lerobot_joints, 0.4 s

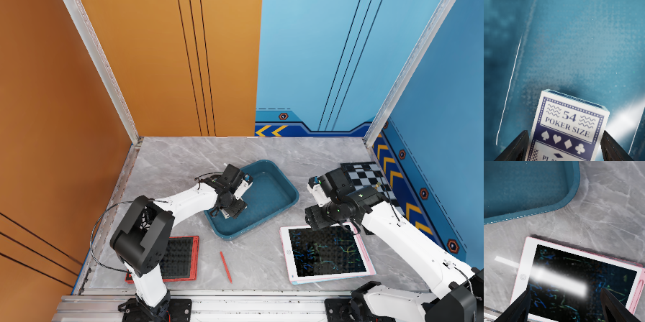R joints 25 70 60 -58 1 5, 245 -194 150, 33 13 -94, 34 -94 -1, 71. L joints -34 101 66 -30 -2 11, 344 84 64, 37 -19 -91, -68 -72 -12, 71. Camera -126 54 875, 64 0 -77, 0 -100 0
{"right_j1.pos": 25.0, "right_j2.pos": 69.9, "right_j3.pos": 59.5, "right_j4.pos": -57.8, "right_j5.pos": 1.1, "right_j6.pos": 5.1, "right_grip.pos": 75, "left_j1.pos": -33.8, "left_j2.pos": 101.0, "left_j3.pos": 66.1, "left_j4.pos": -30.0, "left_j5.pos": -2.5, "left_j6.pos": 11.2, "left_grip.pos": 75}

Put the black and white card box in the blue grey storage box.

{"right_j1.pos": 25.0, "right_j2.pos": 69.9, "right_j3.pos": 59.5, "right_j4.pos": -57.8, "right_j5.pos": 1.1, "right_j6.pos": 5.1, "right_grip.pos": 74, "left_j1.pos": -33.8, "left_j2.pos": 104.6, "left_j3.pos": 62.9, "left_j4.pos": -22.8, "left_j5.pos": -3.5, "left_j6.pos": 10.0, "left_grip.pos": 64}
